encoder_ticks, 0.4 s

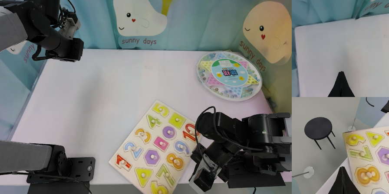R joints 70 55 18 -28 -39 -53, -42 -94 46, -49 52 -70, 73 68 0, 0. L joints -5 81 67 -46 3 4, 348 273 159, 48 -8 -87, -17 -99 0, 0. Camera -59 55 546, 52 -4 -86, -4 -100 2
2849,2674,2257,1733,1608,1441,0,1988,2965,2807,1522,2080,2090,0

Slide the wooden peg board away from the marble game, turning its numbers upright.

2809,2752,2209,1825,1595,1396,0,1988,2969,2808,1519,2081,2094,0
